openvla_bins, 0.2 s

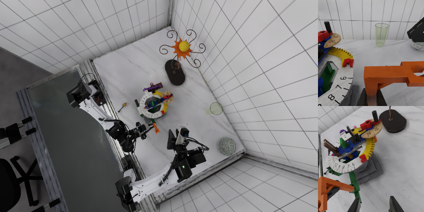R 80 140 729, -19 -70 69, 95 5 31, 38. L -35 115 781, 89 -35 28, 41 89 -20, 12. Camera 976, 0 -17 -98

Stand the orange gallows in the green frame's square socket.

128 128 128 128 128 128 97 129 123 128 133 120 133 0
